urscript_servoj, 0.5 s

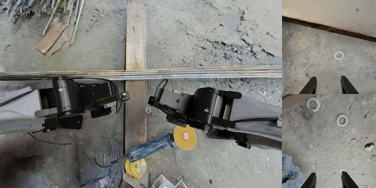R joints 74 93 66 -61 0 -1, 78 -123 83, 0 2 -100, 96 -27 -1, 40. L joints -70 83 57 -59 0 3, 91 162 78, 3 -7 -100, -96 -29 -1, 39. Camera 61 0 564, 17 3 -99, 6 -100 -3
servoj([1.2848, 1.6241, 1.1600, -1.0704, 0.0083, -0.0184]) # right
rq_move(143) # right
servoj([-1.2198, 1.4553, 0.9974, -1.0286, 0.0067, 0.0505]) # left
rq_move(146) # left

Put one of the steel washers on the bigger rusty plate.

rq_move(145) # right
servoj([-1.2795, 1.4002, 0.8782, -0.8239, 0.0350, 0.0013]) # left
rq_move(145) # left
